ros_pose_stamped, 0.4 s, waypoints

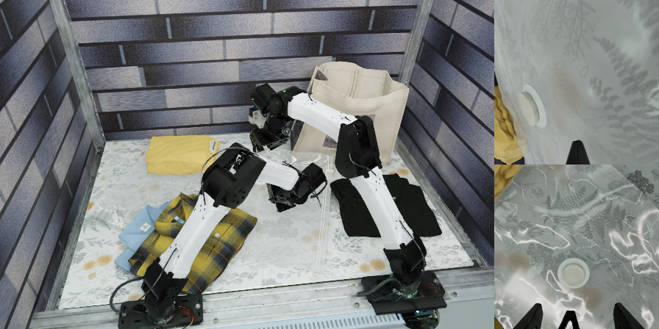R 459 -9 133, 33 18 -93, 40 -92 -4, 57. L 377 -26 13, 72 27 -63, -60 -22 -77, 0. Camera -498 152 874, 76 -9 -64, -11 -99 0
right_pose: {position: {x: 0.4586, y: -0.0088, z: 0.1331}, orientation: {x: -0.962, y: -0.196, z: -0.181, w: 0.058}}
right_gripper: {position: 0.0572}
left_pose: {position: {x: 0.3774, y: -0.0260, z: 0.0128}, orientation: {x: -0.742, y: 0.516, z: -0.243, w: 0.352}}
left_gripper: {position: 0.0000}

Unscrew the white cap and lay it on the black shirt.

right_pose: {position: {x: 0.4628, y: 0.0053, z: 0.0941}, orientation: {x: -0.965, y: -0.206, z: -0.150, w: 0.057}}
right_gripper: {position: 0.0579}
left_pose: {position: {x: 0.3726, y: -0.0272, z: -0.0067}, orientation: {x: -0.748, y: 0.527, z: -0.228, w: 0.332}}
